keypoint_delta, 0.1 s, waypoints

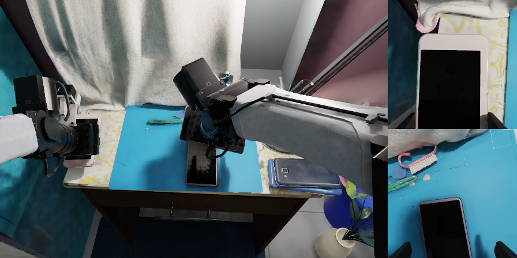R 37 506 350, 0 89 46, 97 11 -21, 84. L -267 533 350, -4 86 50, 100 1 6, 70. Camera 581, -1 81 59, 100 1 0

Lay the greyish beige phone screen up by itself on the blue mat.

R532480493526507509508513443 L503490485501500491521502505
